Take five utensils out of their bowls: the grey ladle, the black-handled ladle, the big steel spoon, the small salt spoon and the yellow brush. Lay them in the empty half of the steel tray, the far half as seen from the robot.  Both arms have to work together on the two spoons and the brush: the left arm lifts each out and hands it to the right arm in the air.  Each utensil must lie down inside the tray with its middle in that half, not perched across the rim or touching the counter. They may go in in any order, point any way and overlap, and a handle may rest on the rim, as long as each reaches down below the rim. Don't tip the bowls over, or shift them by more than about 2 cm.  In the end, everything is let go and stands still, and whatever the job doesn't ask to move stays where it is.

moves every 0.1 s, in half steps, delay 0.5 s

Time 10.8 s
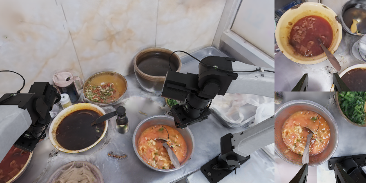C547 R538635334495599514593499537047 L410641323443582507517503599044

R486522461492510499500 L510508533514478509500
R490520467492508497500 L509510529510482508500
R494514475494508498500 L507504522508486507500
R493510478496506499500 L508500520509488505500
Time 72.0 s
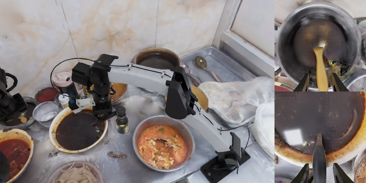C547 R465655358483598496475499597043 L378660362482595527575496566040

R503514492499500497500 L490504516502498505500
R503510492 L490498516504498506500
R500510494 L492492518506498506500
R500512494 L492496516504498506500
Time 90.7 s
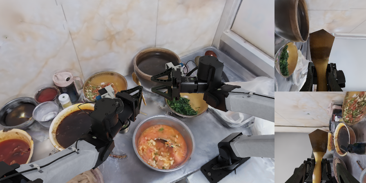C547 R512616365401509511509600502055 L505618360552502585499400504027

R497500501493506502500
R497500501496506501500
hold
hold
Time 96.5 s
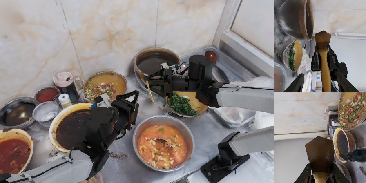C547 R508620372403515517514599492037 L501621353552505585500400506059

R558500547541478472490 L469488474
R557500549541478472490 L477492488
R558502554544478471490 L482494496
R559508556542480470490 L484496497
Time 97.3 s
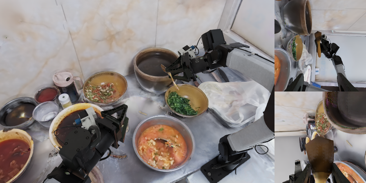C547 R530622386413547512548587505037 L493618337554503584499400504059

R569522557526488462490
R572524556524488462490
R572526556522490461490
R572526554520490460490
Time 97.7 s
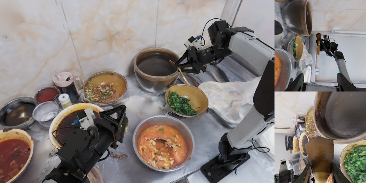C547 R541623395421560514562576520037 L492618337553503585499400504059

R573526552517490462490
R575526553515492461490
R575528553515492461490
R576528551514492460490
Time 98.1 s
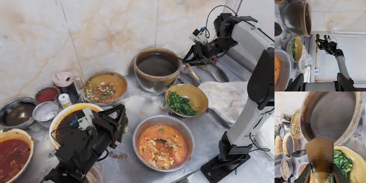C547 R551625404434572519574560532037 L491618337552502585499400504059

R576528551512492460490
R576530551511494462490
R573536552510494463490
R570542554510494465490
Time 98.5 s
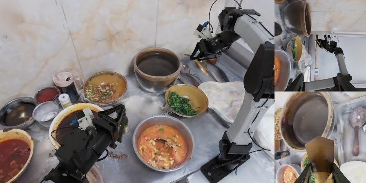C547 R562627413448582525583540540037 L491618337552502585498400504059

R561552557508496471490
R553562556506496477490
R539570552501498484490
R530576548499498489490
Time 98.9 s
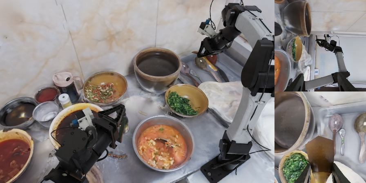C547 R573629422464588531587520545036 L491618337552502585498400504059

R521580545498498493490
R517582542
R513588536
R512592532494502500490
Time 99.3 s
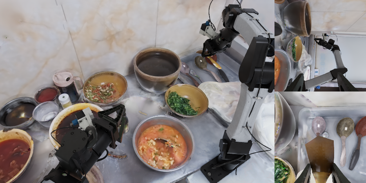C547 R582636432476590536588504548036 L491618337552502585498400504059

R509594522493502502490
R508592509493502502490
R508584496490502503490
R505582485487502502490
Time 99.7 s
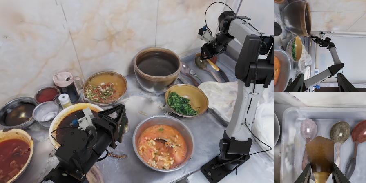C547 R585647440480590538587499549036 L491618337552502585498400504059

R504578482487500502490
R503574480489500502490
R503570480489500502490
R503564478489502502490
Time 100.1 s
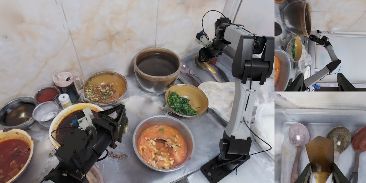C547 R585656447480589540587497549036 L491618337552502585498400504059

R503560480489502502490
R503558478489502502490
R503560478489502502490
R501562477489502502490
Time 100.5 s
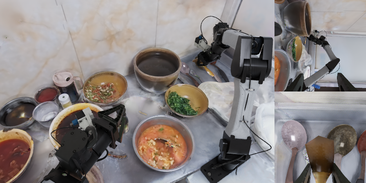C547 R586662447480590540587497549036 L491618337552502585498400504059

R501558477486502504490
R502552475486502504490
R503544478489502502490
R503540478489502502490
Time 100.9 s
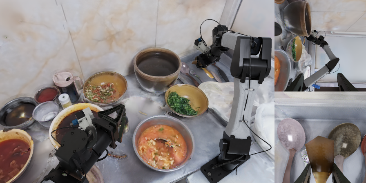C547 R586665447481589540587497549036 L491618337552502585498400504059

R503538478489502502490
R503538478489502502490
R502534482490502503490
R500524487493500502490
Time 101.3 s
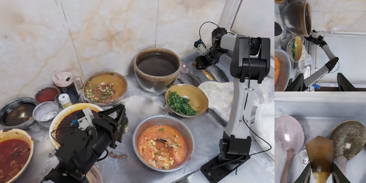C547 R586668447480590539587498549036 L491618337552502585498400504059

R498510495
hold
hold
hold
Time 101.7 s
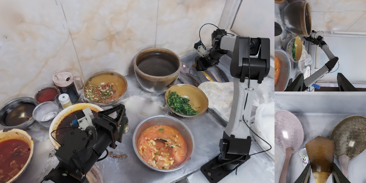C547 R586671446480591537587499548036 L491618337552502585498400504059

hold
R498498499501500503514
R498498499501500503513
R498480499500500500511
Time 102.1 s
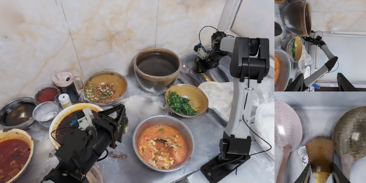C547 R586673445480592535588500548036 L491618337552502585498400504059

R501460503
R501432504
R501400517511500499500
R500382513515502499500
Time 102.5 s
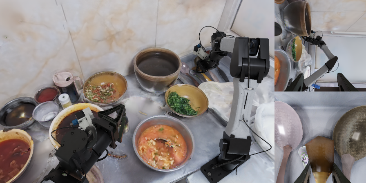C547 R586673444480592535588501548042 L491618337552502585498400504059

R495372502518502498500
R492366487520504498500
R486366478522504499500
R483378464520506498500
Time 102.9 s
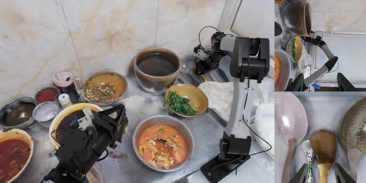C547 R586672441479594529587505548048 L491618337552502585498400504059

R480400447513506500500
R476418439509506499500
R474422440507506498500
R475428449507506498500
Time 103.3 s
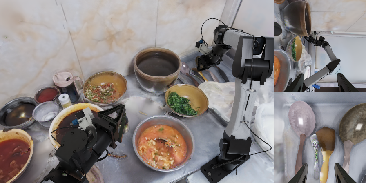C547 R585661438479593530588505548048 L491618337552502585498400504059

R480434459507506498500
R488454473507504498500
R491468484505502498500
R492476491506502496500
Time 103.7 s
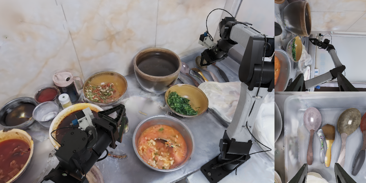C547 R584648430479592534589503545048 L491618337552502585498400504059

R492476493506502496500
R494476494506502496500
R493474496508500496500
R495476496507500498500
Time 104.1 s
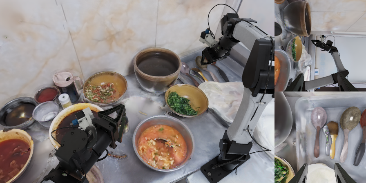C547 R582641425479591536590503544048 L491618337552502585498400504059

R499484497
R500496500
hold
hold
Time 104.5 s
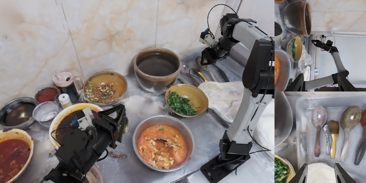C547 R581641424480591536590503544048 L491618337552502585498400504059

hold
hold
hold
hold
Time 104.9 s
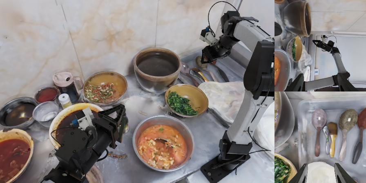C547 R581638423481590538590501543048 L491618337552502585498400504059

hold
hold
hold
hold
